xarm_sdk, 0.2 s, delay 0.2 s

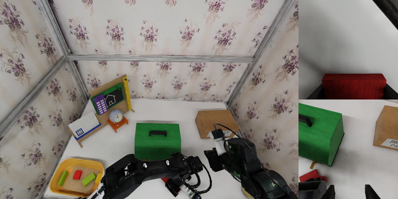R 226 -233 245, 67 22 -70, 32 -95 0, 37. L 142 -116 14, -11 -11 -99, -71 71 0, 71. Camera -55 17 851, 69 4 -72, 5 -100 -1
right.set_servo_cartesian([226.4, -232.8, 244.9, 179.8, -45.2, 18.5])
right.set_gripper_position(349)
left.set_servo_cartesian([142.2, -116.3, 14.0, 180.0, -8.6, -135.0])
left.set_gripper_position(663)

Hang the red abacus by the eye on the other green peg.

right.set_servo_cartesian([226.3, -232.7, 245.0, 179.9, -45.3, 18.4])
right.set_gripper_position(357)
left.set_servo_cartesian([148.4, -80.5, 117.1, 193.2, -1.0, -131.3])
left.set_gripper_position(287)
